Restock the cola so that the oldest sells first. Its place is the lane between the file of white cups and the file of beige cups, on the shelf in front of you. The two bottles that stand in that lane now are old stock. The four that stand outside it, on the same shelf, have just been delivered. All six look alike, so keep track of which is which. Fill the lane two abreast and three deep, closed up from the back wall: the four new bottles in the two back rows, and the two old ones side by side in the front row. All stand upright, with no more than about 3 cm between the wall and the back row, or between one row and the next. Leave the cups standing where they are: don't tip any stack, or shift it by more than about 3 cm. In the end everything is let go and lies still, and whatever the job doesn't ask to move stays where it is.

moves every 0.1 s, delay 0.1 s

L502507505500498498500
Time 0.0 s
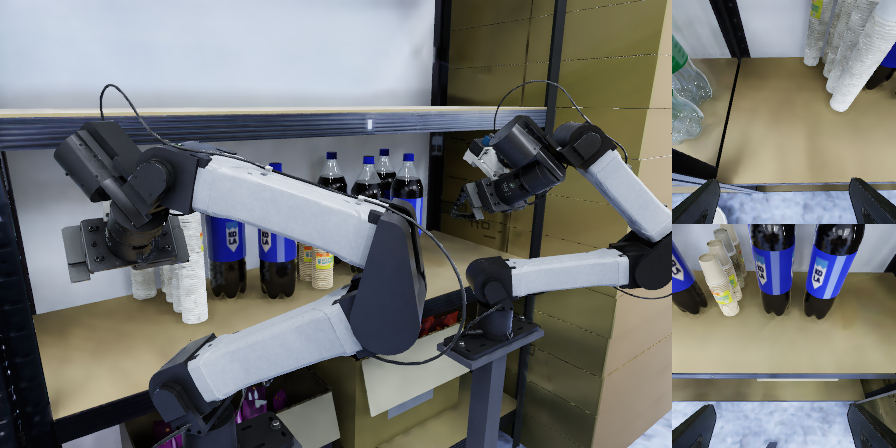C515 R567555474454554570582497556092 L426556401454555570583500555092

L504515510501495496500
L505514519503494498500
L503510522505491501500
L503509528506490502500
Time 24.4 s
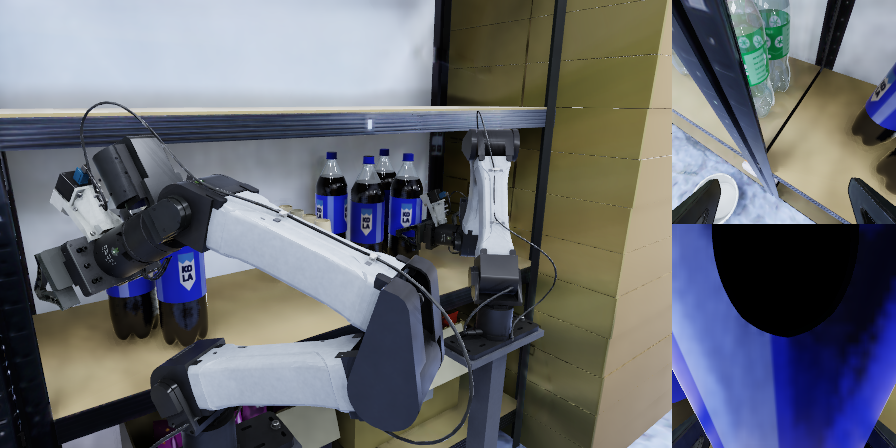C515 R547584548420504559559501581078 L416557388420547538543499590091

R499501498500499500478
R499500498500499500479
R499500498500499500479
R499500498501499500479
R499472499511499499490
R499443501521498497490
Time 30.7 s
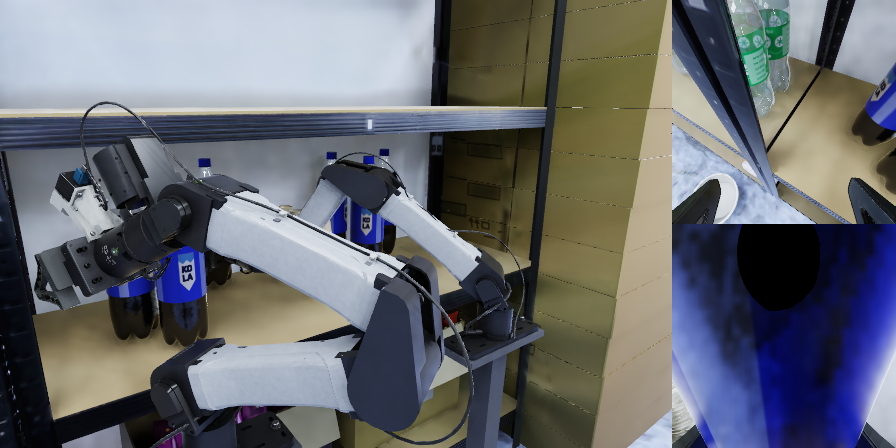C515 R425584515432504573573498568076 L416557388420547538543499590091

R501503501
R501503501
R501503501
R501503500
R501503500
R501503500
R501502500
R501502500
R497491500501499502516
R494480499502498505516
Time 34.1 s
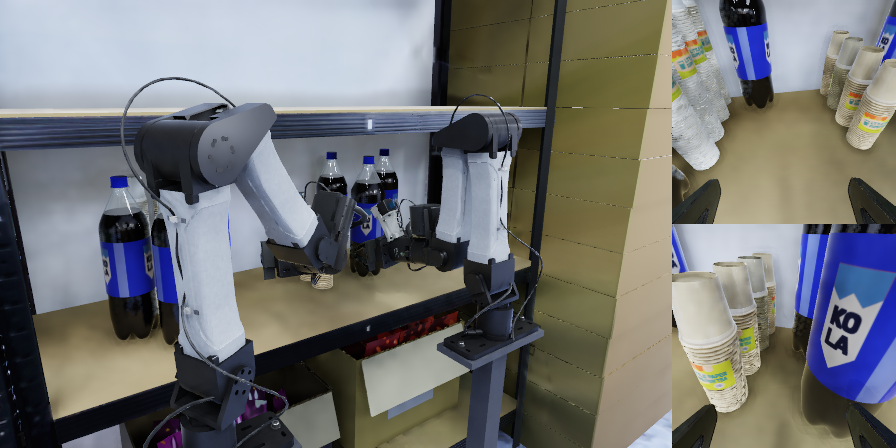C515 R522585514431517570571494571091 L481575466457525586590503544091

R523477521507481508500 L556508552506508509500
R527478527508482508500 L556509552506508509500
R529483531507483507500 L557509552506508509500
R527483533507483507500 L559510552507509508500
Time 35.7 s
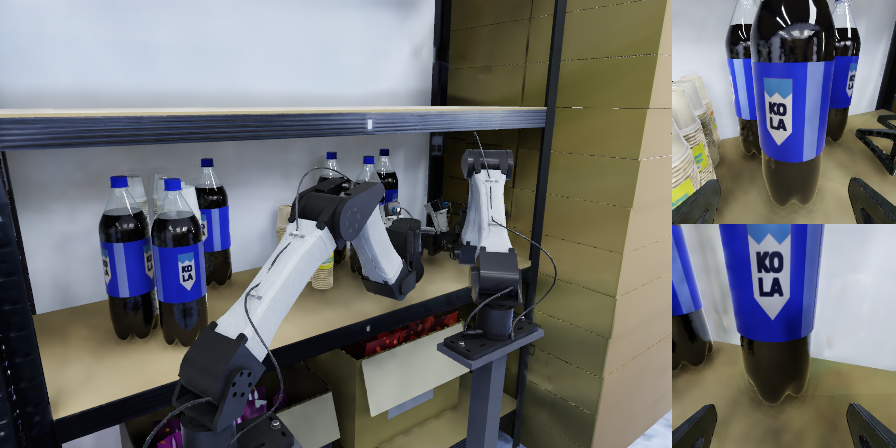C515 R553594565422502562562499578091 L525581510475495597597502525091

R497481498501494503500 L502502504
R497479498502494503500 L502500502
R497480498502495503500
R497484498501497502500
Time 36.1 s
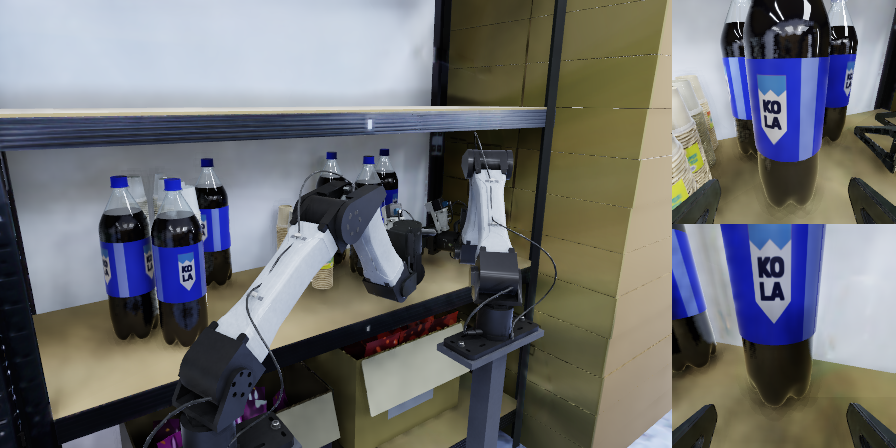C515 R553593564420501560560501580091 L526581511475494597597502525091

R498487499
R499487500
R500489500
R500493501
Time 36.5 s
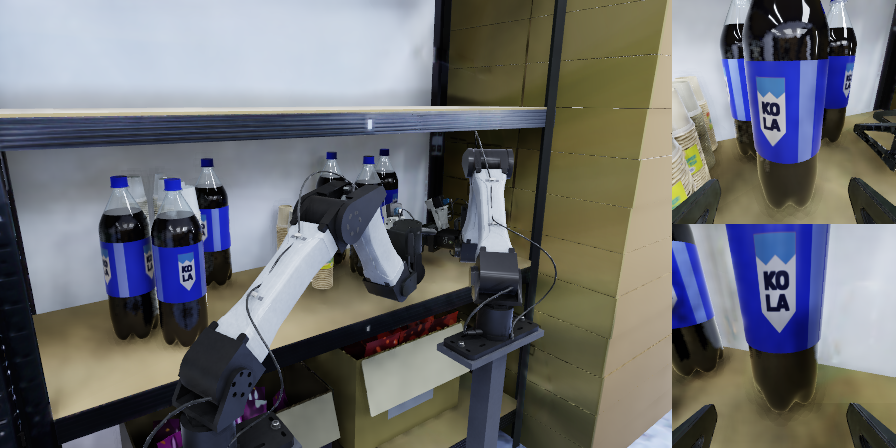C515 R552590564419500558558502581091 L526581511475494597597502525091

R500498500
hold
hold
L492502516
L485504532
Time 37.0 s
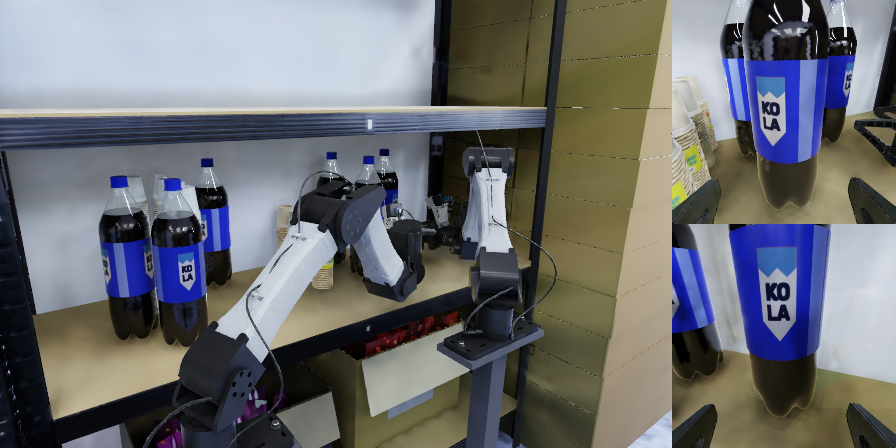C515 R552589564419500558558501581091 L526581512476494597597502524091

L482505544
L482506548
L490502544
L498499539500503498500
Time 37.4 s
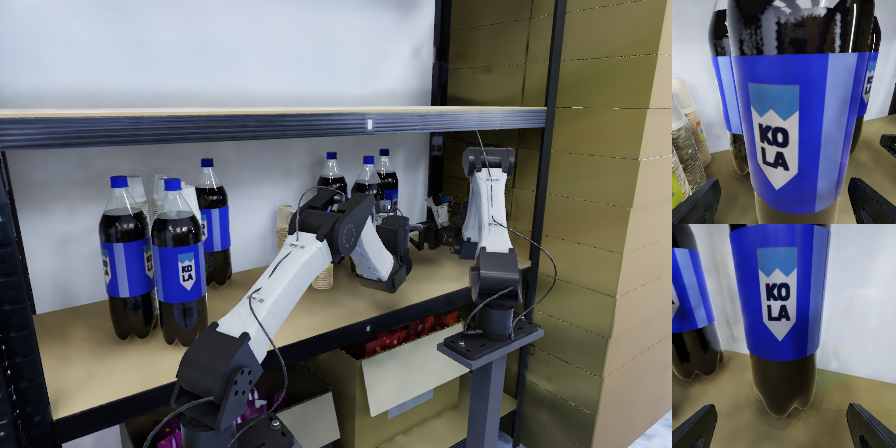C515 R552589564419500558558501581091 L520583527474494596596503527091

L502497528501503498500
L502496520
L500499511
L499502505
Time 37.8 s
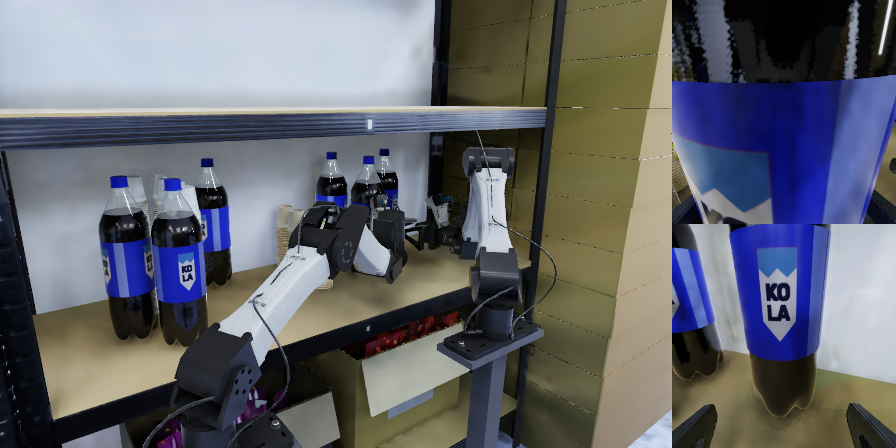C515 R552589564419500558558501581091 L521581535476493597597502524091

L497503502
L496504502
L496504502
L496504502
L496503502
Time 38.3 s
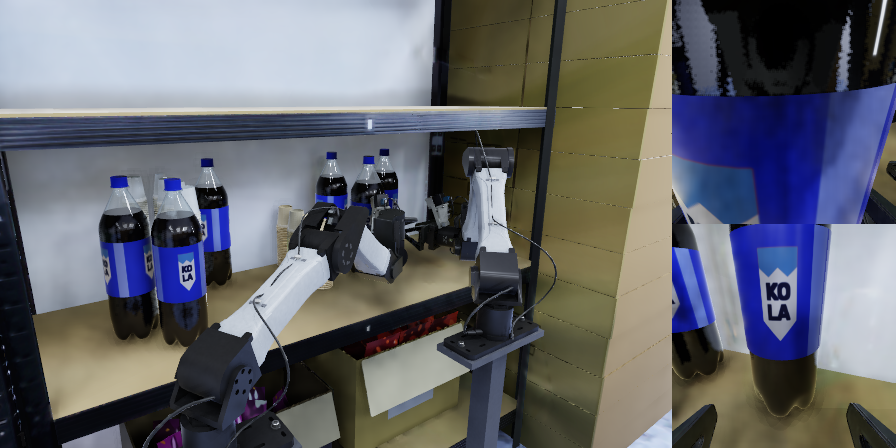C515 R552589564419500558558501581091 L521581535477493597597502524091

L497502501
L499502501
hold
hold
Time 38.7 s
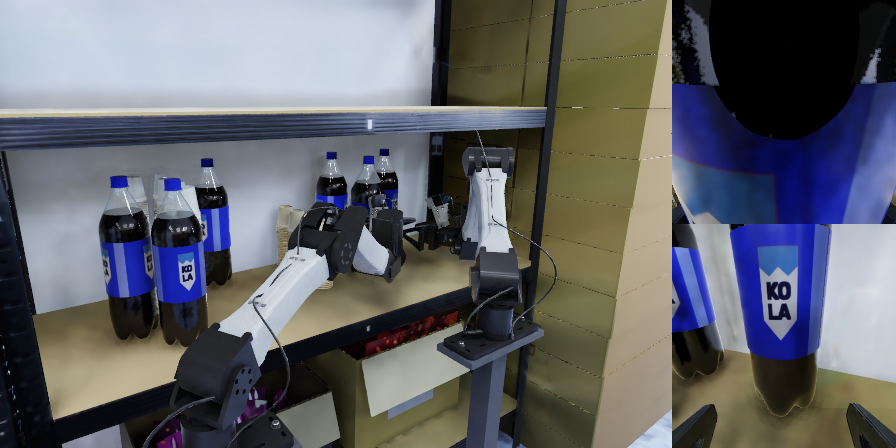C515 R552589564419500558558501581091 L520582536476494597597501524091

hold
L501498500
L501498500
hold
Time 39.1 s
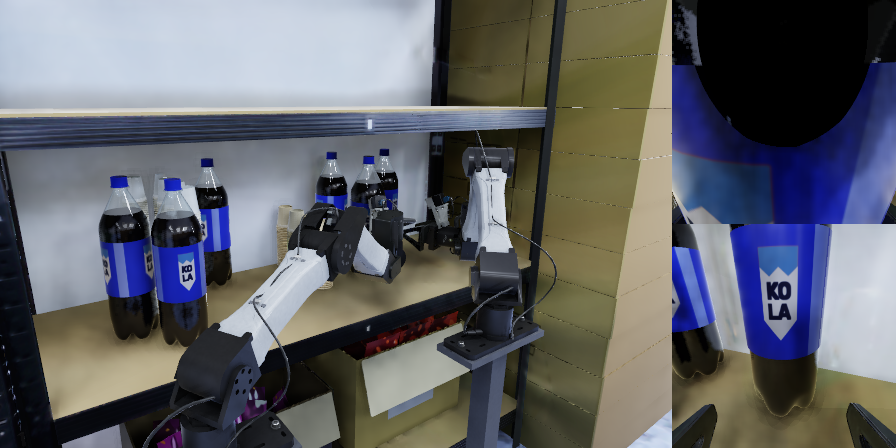C515 R552589564419500558558501581091 L520582536476494597597501524091

hold
hold
hold
L500500499500499500464
L500500499500499500464
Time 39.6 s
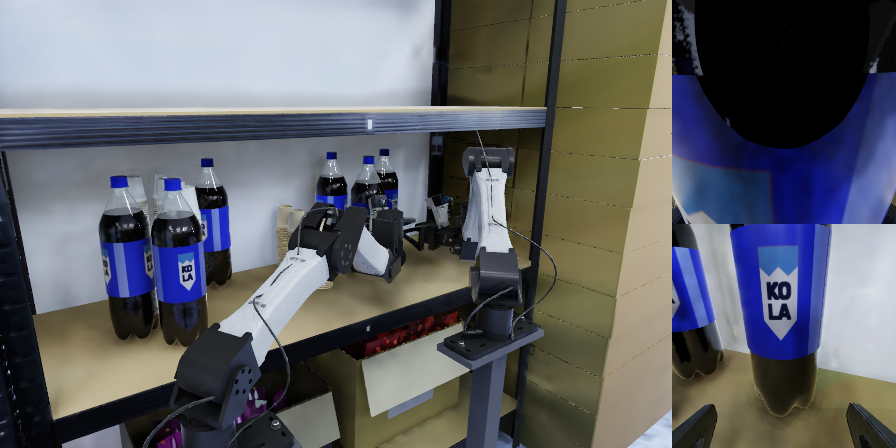C515 R552589564419500558558501581091 L520582536476494597597501524076

L501500499500500500480
L501500499500500500480
L500500500499500501480
L498428493512500493490
L496356486525501486490
L499353480524501486490
L500350473523500486490
L494354457522498486490
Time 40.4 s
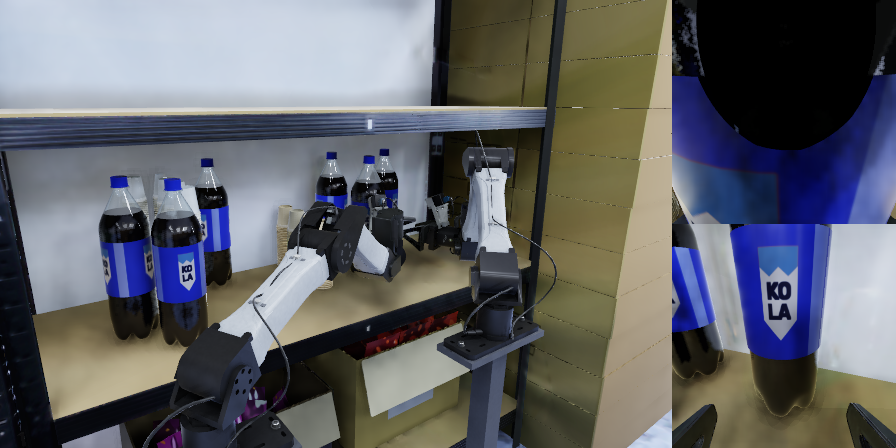C515 R552589564419500558558501581091 L520581535476495597597502525076

L489358443521496485490
L482370431521494485490
L475382426521492485490
L466397428519491486490
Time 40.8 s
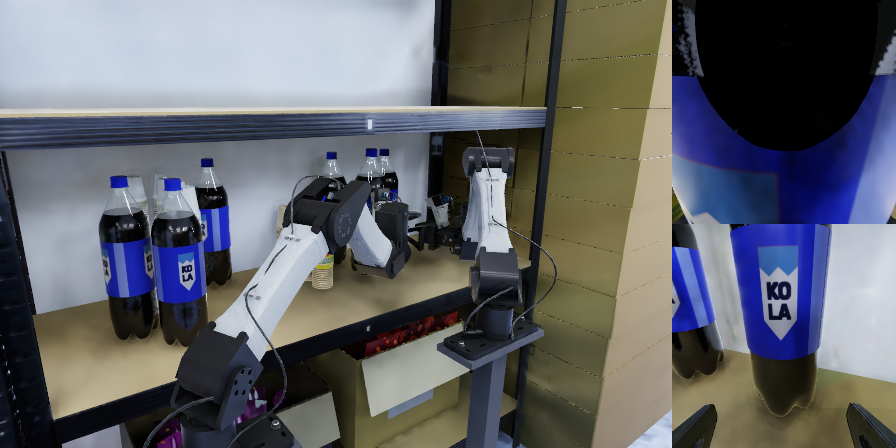C515 R552589564419500558558501581091 L520574518474495596596501526076

L461412433516491487490
L449422441515491488490
L440429448516490489490
L436429459517492489490
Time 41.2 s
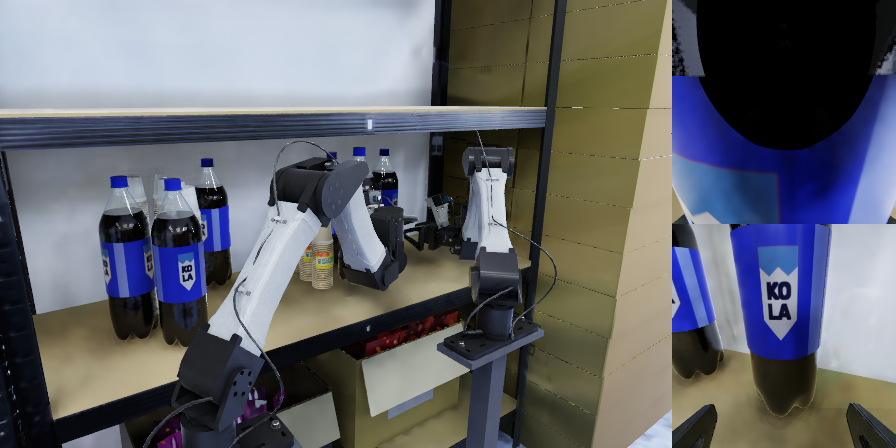C515 R552589564419500558558501581091 L509574499467495594594502533076

L433429469517493490490
L431427483519494490490
L433426493520496491490
L442430512520498492490
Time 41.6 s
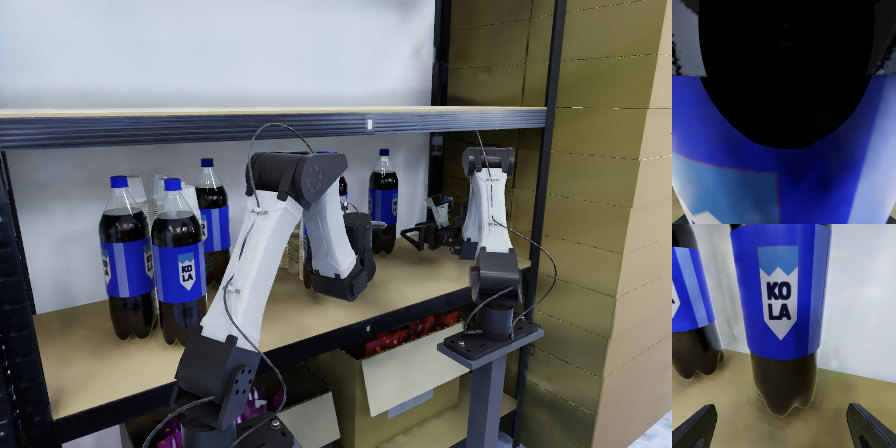C515 R552589564419500558558501581091 L486574493457495590590502543076

L450435525520499494490
L456431533521500494490
L461428540521500495490
L467428544521501496490
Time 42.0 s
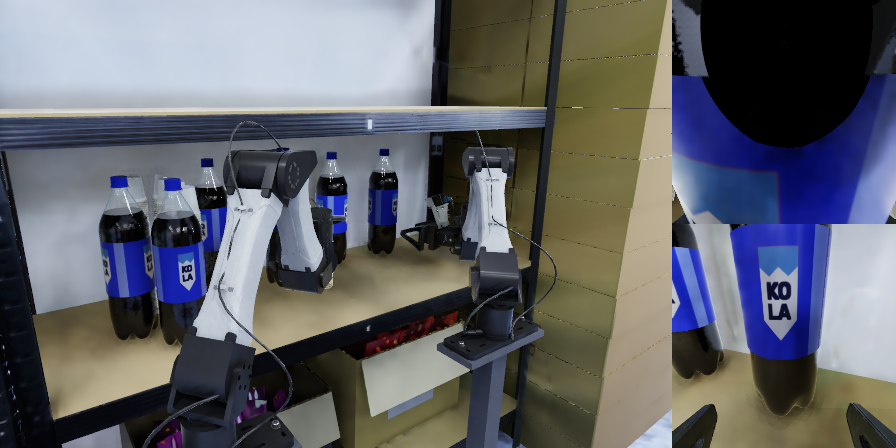C515 R552589564419500558558501581091 L467572502450494587587501550076

L470429543521501496490
L473428545521500497490
L474425547521500497490
L476424546522499497490
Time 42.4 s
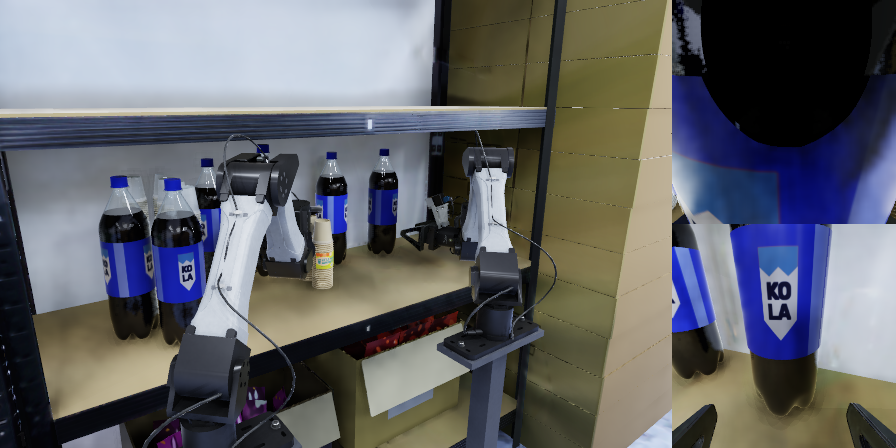C515 R552589564419500558558501581091 L455573517447494585585502553076

L478423542523499497490
L483425534523499497490
L487427527523499497490
L493430515523500497490
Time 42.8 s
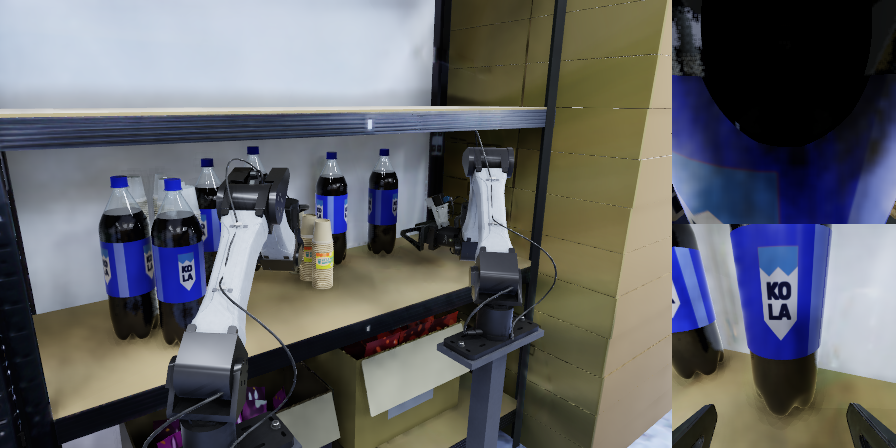C515 R552589564419500558558501581091 L448576530444494583583502556076

L497431506523501498490
L499443501518501498490
L499452501514501498490
L499477500507500499490
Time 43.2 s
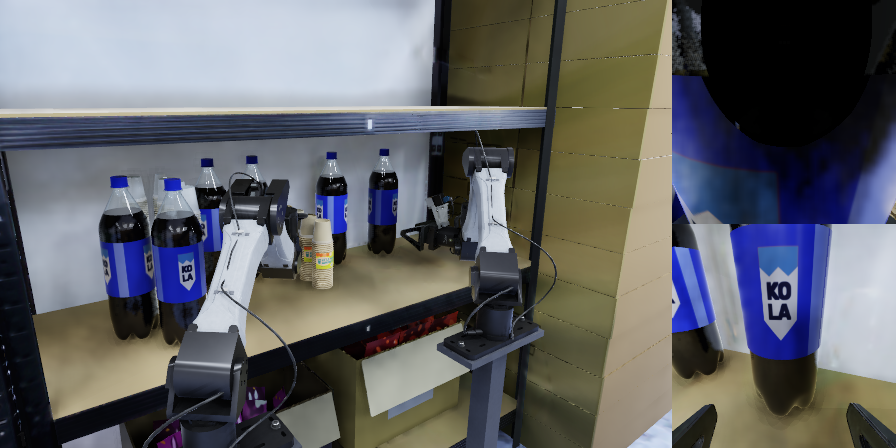C515 R552589564419500558558501581091 L448581532444494582583502556076

L498506498499500500490
L498505498
L499503499
L499503499
L498503498
L498503498
L498503499
L498503499
L499503499
L499503499
L499503499
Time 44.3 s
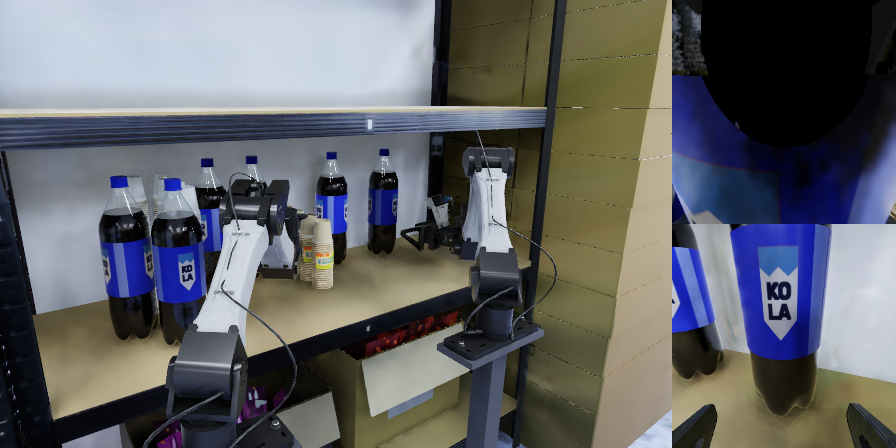C515 R552589564419500558558501581091 L448581532444494582582502557076

R487500508 L499501500500499500517
R473501517 L499500501501498500517
R464501525 L502491496502498500513
R460501529 L505480492503498499500
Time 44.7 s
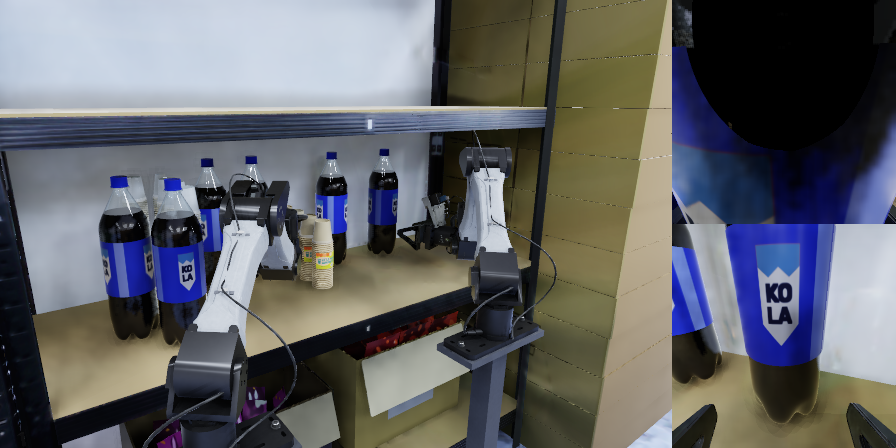C515 R546588567418500558558501582091 L448583532444494582582502557091

R467506529 L510478482503498500500
R473512529498503500500 L514479472502498500500
R481518523497502500500 L520472466503497499500
R487519517496501500500 L524466463504497499500
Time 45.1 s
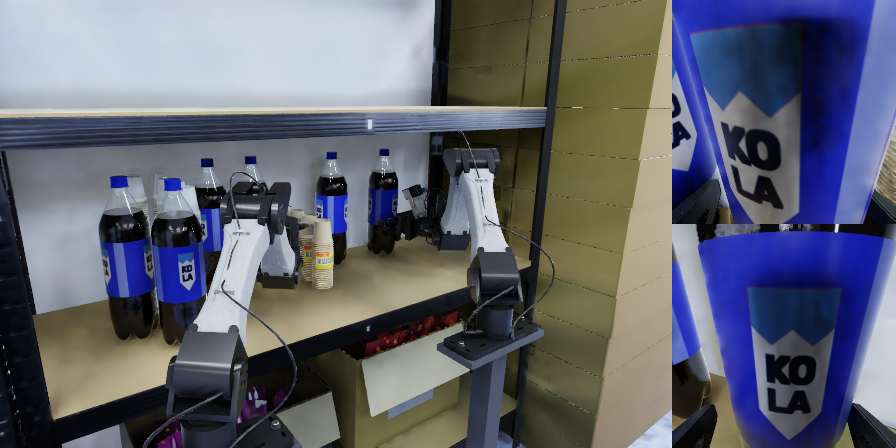C515 R536585574418498558558498581091 L450587525443497582582504557092

R493519510496501500500 L523470464505498499500
R495518507497500500500 L521478465504498500500
R495518505497500500500 L517486473502499500500
R495519504497499500500 L515488480501500500500
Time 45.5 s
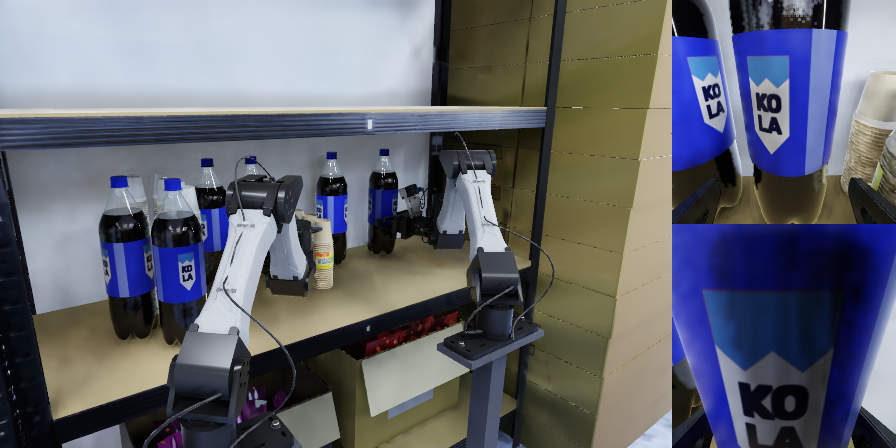C515 R536585576419498559559499581091 L458587515444496583583503556092

R495519503497499500500 L509481488
R495519503497499500500 L505474493504499500500
R495515502497499500500 L504470496505499500500
R497507501 L503470496505499500500
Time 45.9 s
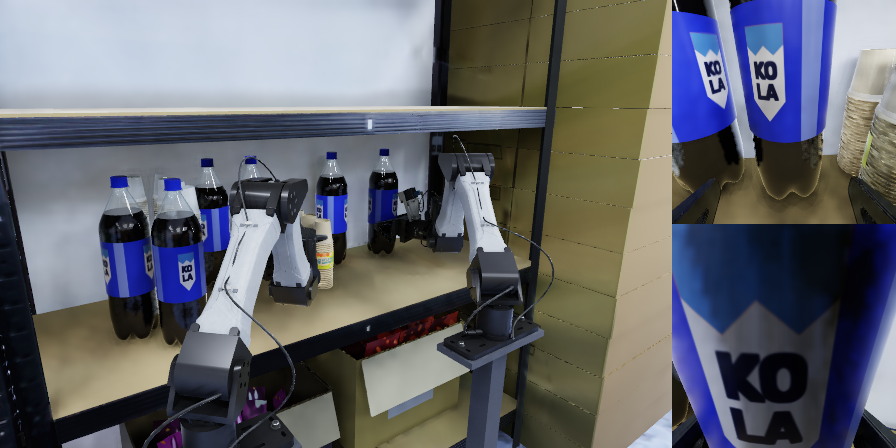C515 R535589577419500559559501581091 L459589513445497583583504555092

R499501501 L503471496504498500500
L504472496504499500500
L504475497504499500500
L502485498
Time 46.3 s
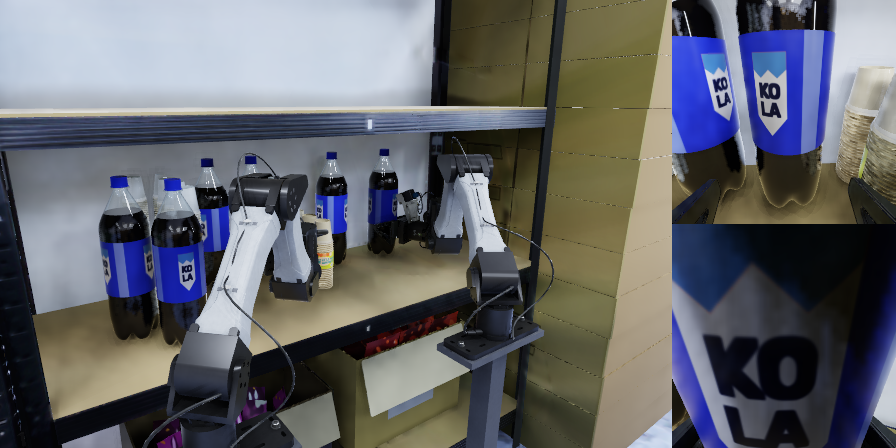C515 R534589577419500558558500581091 L460582512445494583583501556092

L500497499
L499502499
L500502499
hold
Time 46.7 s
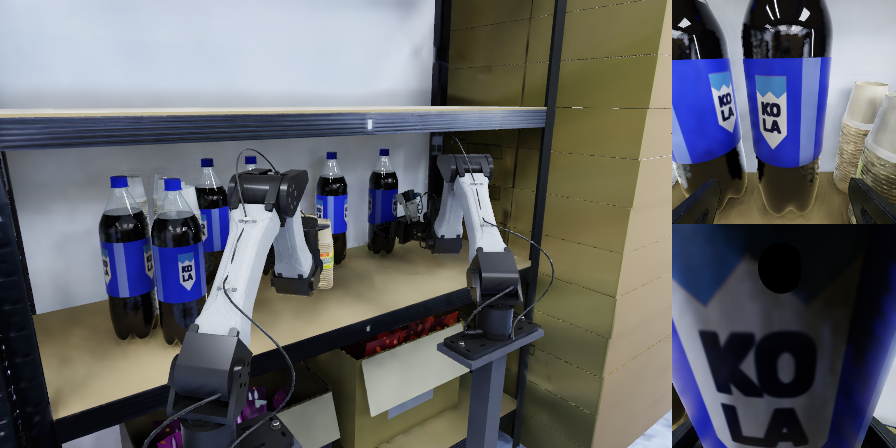C515 R534589577419500558558501581091 L460581512444494583583502556092

hold
hold
hold
R500500500500500500464
R500500500500500500464
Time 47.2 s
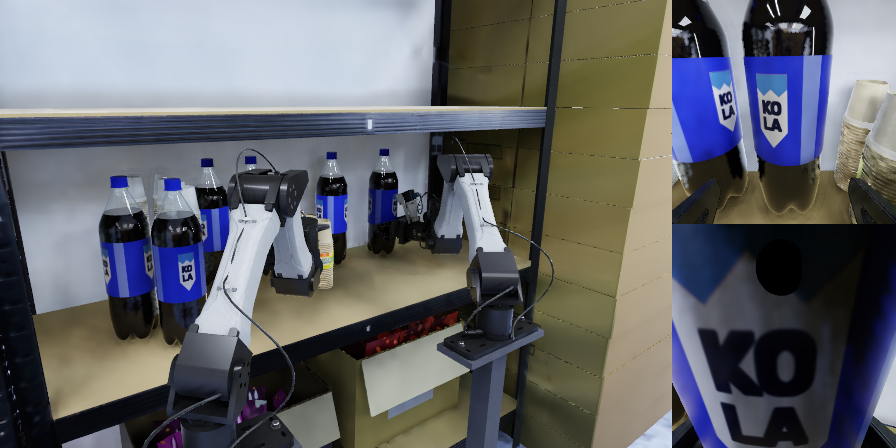C515 R534589577419500559559501581078 L460582512444494583583502556092

R500500500500500500478
R500500500500500500479
R500500500500500500479
hold
R500455500512500500490 L499495486499498497500
R500409501524500500490 L498491471498496494500
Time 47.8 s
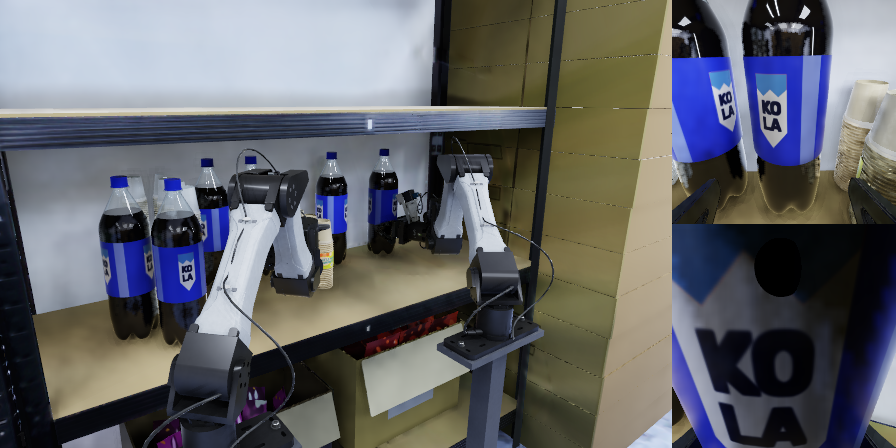C515 R534589577419500558558501581077 L460582511444495583583503556092

R499405496523500501490 L497484454497494491500
R497402491521500501490 L496479445499492489500
R496401478521503502490 L493480438499491488500
R494401468522505503490 L492485435498491488500
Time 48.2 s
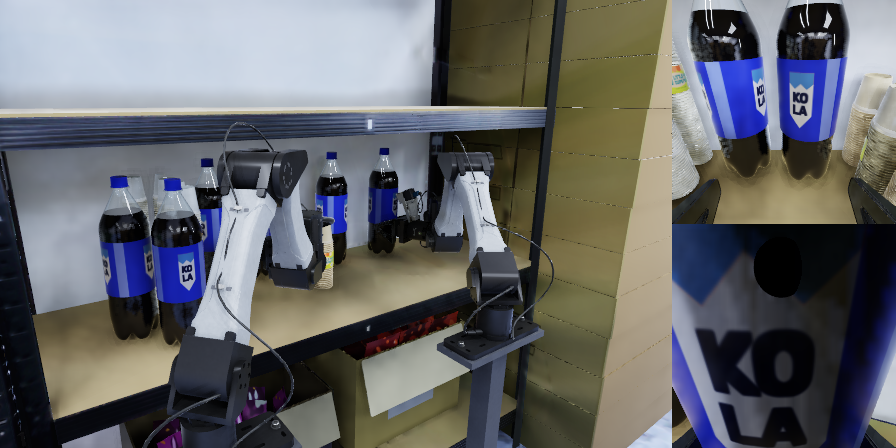C515 R534588575420502560560503580077 L461577493440505580580502560092

R491409456524506503490 L490487431498491488500
R490419450524507503490 L489486429500490488500
R489428450521507503490 L486486430500490489500
R490434453519508502490 L484487431501491489500
